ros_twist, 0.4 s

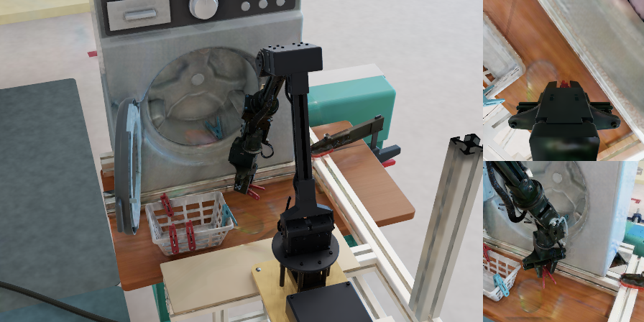R 291 11 56, 7 15 -99, 80 -60 -3, 18. Camera -645 296 915, 74 -22 -63, -29 -96 0

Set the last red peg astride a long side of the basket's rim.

twist: {linear: {x: -0.001, y: 0.044, z: 0.118}, angular: {x: 0.57, y: -0.33, z: 0.36}}
gripper: {position: 0.011}
